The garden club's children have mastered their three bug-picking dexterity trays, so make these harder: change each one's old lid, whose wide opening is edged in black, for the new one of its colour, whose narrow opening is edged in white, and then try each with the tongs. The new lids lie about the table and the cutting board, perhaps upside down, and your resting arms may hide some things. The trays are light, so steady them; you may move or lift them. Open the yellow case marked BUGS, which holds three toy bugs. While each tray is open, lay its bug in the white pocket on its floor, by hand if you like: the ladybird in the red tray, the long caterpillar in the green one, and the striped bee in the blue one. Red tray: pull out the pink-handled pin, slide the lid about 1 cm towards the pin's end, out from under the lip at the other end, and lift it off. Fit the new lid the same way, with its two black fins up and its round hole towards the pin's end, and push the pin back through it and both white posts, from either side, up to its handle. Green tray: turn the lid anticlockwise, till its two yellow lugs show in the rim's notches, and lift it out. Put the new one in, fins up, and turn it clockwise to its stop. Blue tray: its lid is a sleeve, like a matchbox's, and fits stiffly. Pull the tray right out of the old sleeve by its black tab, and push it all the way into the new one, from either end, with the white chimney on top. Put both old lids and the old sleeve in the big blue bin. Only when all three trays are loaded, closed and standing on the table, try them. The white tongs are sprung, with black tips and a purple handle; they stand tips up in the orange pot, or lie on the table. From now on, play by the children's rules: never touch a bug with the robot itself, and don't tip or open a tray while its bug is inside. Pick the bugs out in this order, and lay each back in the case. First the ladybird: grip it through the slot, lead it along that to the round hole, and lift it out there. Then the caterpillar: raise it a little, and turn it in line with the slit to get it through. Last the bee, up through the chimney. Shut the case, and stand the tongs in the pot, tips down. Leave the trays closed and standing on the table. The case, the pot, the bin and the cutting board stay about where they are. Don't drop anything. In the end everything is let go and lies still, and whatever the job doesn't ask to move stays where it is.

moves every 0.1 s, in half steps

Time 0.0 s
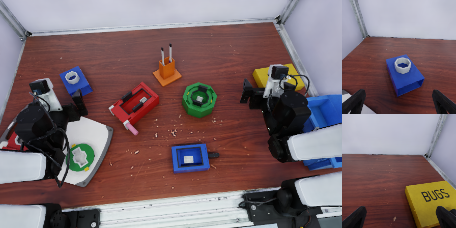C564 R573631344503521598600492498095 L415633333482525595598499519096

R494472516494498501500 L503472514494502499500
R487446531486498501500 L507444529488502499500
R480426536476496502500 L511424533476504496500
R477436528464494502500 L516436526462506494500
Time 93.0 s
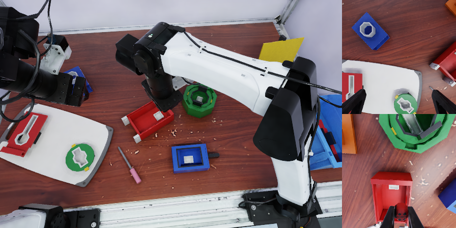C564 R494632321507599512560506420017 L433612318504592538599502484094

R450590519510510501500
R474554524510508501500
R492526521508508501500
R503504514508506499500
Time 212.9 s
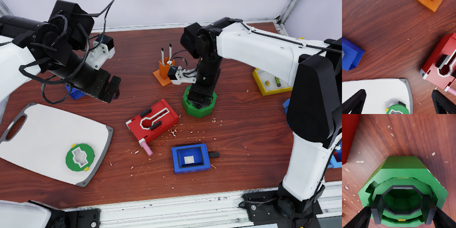C564 R526642334501600499534501594081 L452617325509596528592502461094

R493502505
R495502506
R496502504
R496502504
R496502504
R496502504
R496502504
R496502504
R496502504
R496502504
R498502504
R498502504
R498502504502500500479
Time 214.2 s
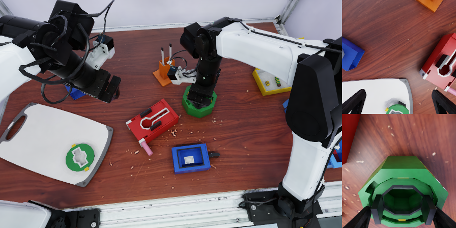C564 R525642334501600498534501594077 L452617325509596528592502461094

R498502504502500500479
R499500506504502500488
R504500502502502500492
R504500502502502500493
R504500502502500500493
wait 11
R506486503500504500490
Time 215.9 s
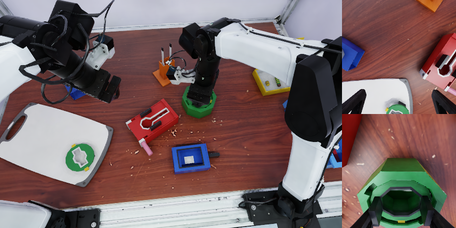C564 R525642334500600499534501594069 L452617325509596528592502461094

R510470505500508500490
R515468508500526500490
R519466510500542500490
R529468509498566500490
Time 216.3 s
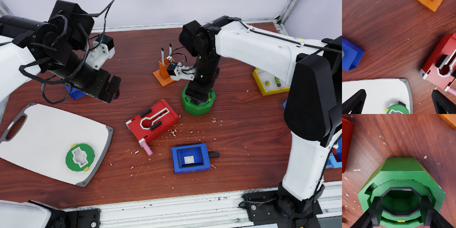C564 R524642336499600501545499589068 L452617325509596528592502461094

R539468508496584500490
R532470501496566500490
R523470494496542498490
R513470487496520498490
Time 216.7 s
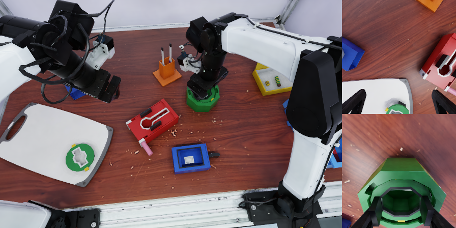C564 R528642339499600502570499572068 L452617325509596528592502461094

R511470487496510498490
R511470487496504498490
R511470487
R511472487
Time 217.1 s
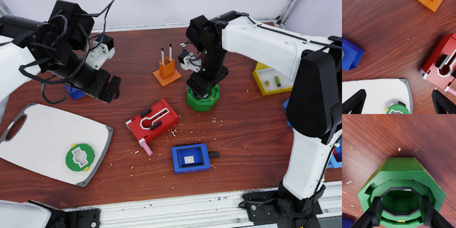C564 R528640339499600501572499569068 L452617325509596528592502461094

R512478485
R511484487
R507486491
R502486496
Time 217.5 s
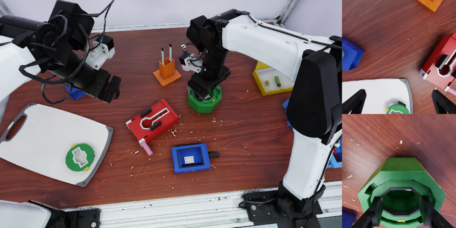C564 R529640337501600498572500569068 L452617325509596528592502461094

R500486500
R500490502
R500496504
hold
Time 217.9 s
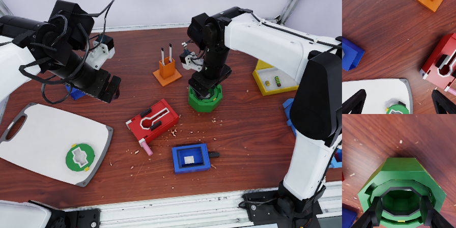C564 R529638337500600500572500569068 L452617325509596528592502461094

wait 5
R507502507500530500490
R517502514500560502490
R525504516500586502490
R530506519500600502490
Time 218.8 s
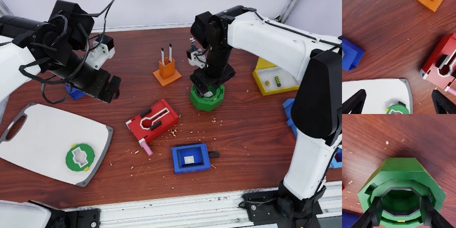C564 R531638339500600500587500550068 L452617325509596528592502461094

R528508519498604502490
R526510517498604502490
R523512514498596502490
R519514514498586502490
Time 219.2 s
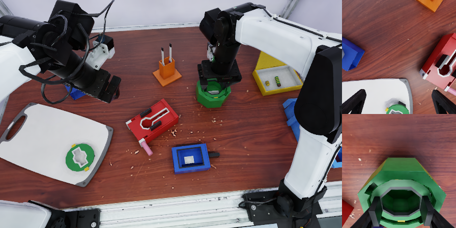C564 R536638342500600501600499505068 L452617325509596528592502461094

R509514509498560502490
R504514504498536502490
R498514502498520502490
R498514500496512502490
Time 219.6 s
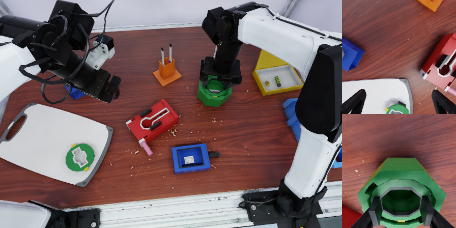C564 R537638343500600501599500487068 L452617325509596528592502461094

R498514498496508502490
R500514498496506500490
R500514498
R502514498
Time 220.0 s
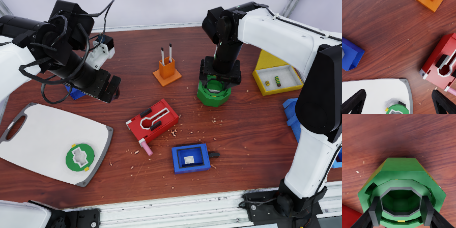C564 R537638343500600501599501484068 L452617325509596528592502461094

R502514498
R502512498
R502508498
R500504498
